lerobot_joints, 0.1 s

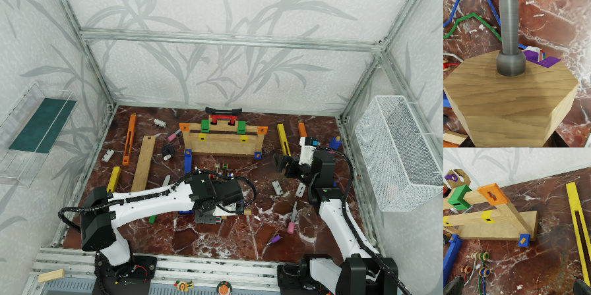R joints 3 65 39 -3 -20 17, 353 -227 190, 80 40 -45, 19 -88 -43, 92. L joints -65 93 80 -70 -15 26, 168 41 138, 26 4 -96, -96 2 -26, 57. Camera -155 -23 967, 57 3 -82, 6 -100 0
{"right_j1.pos": 3.0, "right_j2.pos": 64.6, "right_j3.pos": 38.6, "right_j4.pos": -2.9, "right_j5.pos": -20.1, "right_j6.pos": 17.3, "right_grip.pos": 100, "left_j1.pos": -65.1, "left_j2.pos": 93.3, "left_j3.pos": 79.7, "left_j4.pos": -70.3, "left_j5.pos": -14.9, "left_j6.pos": 26.1, "left_grip.pos": 62}

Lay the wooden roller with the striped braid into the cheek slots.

{"right_j1.pos": 1.6, "right_j2.pos": 63.9, "right_j3.pos": 41.3, "right_j4.pos": -8.6, "right_j5.pos": -28.2, "right_j6.pos": 20.9, "right_grip.pos": 55, "left_j1.pos": -62.8, "left_j2.pos": 89.4, "left_j3.pos": 82.8, "left_j4.pos": -68.3, "left_j5.pos": -20.9, "left_j6.pos": 31.9, "left_grip.pos": 16}
